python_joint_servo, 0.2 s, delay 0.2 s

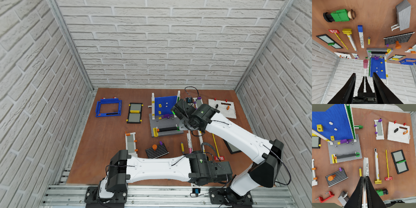R joints 48 93 90 -71 27 44, 290 -99 228, 50 -12 -86, -3 -99 11, 5. L joints -87 113 108 -74 -37 96, 122 -99 213, 61 -12 -78, 3 99 -13, 36. Camera -121 68 897, 62 0 -78, 1 -100 1
right.servo_j([0.843, 1.621, 1.573, -1.236, 0.474, 0.766])
right.gripper.move(0.005)
left.servo_j([-1.514, 1.968, 1.887, -1.299, -0.647, 1.680])
left.gripper.move(0.036)

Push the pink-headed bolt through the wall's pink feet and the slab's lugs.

right.gripper.move(0.000)
left.servo_j([-1.511, 1.975, 1.874, -1.296, -0.642, 1.686])
